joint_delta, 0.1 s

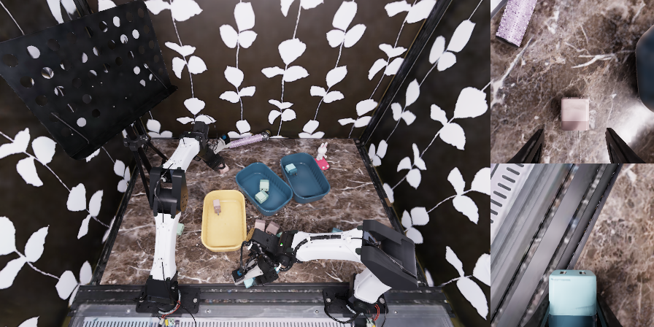R joints 69 96 49 -24 -21 -44, 66 31 21, -22 43 -88, 90 44 -1, 41. L joints -7 135 122 -54 20 41, 538 179 70, 29 -38 -88, -79 -62 1, 64. Camera -129 59 867, 64 0 -77, 0 -100 1

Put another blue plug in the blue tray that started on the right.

R498497502493495500459 L491516468561493487500
